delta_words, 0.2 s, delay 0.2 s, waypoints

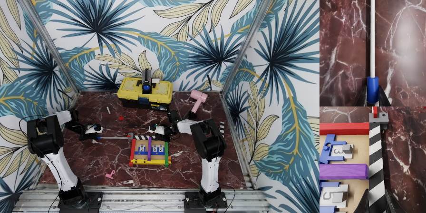R -10 872 443, -71 70 0, 1 0 100, 22. L -378 876 443, 54 84 -1, 0 -1 -100, 16. Camera 898, 1 79 62, 100 -2 0

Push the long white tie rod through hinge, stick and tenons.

R left 1 near 1 cw 1 close 12 L right 30 cw 1 tipright 1 close 4
